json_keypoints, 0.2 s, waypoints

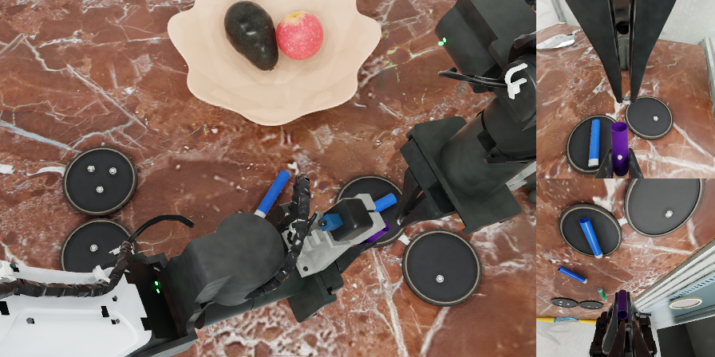R 185 -126 133, -21 40 -89, -91 -42 3, 6. L 172 -85 87, 37 -84 -39, -91 -41 0, 13. Camera 4 2 718, 35 1 -94, 1 -100 -1
{"right": {"points": [210.3, -174.9, 239.9, 196.9, -121.0, 132.8, 173.0, -132.0, 133.5]}, "left": {"points": [127.8, 15.6, 134.1, 157.4, -92.0, 86.9, 187.4, -78.6, 86.8]}}

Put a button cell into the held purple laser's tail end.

{"right": {"points": [210.5, -169.6, 238.3, 196.6, -111.1, 133.7, 175.0, -120.7, 133.9]}, "left": {"points": [127.6, 15.6, 134.0, 160.1, -90.8, 86.9, 184.7, -79.8, 86.9]}}
